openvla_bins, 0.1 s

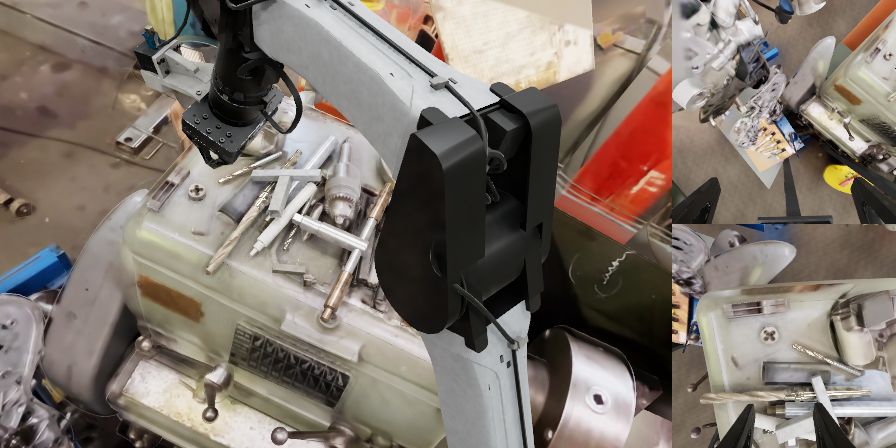R -137 -93 575, -35 38 86, 47 -72 51, 44. L -368 22 220, -27 13 95, 95 -15 29, 95. Camera 558, 18 -57 -80

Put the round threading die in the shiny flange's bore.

124 130 134 128 126 123 116 128 128 128 128 128 128 255
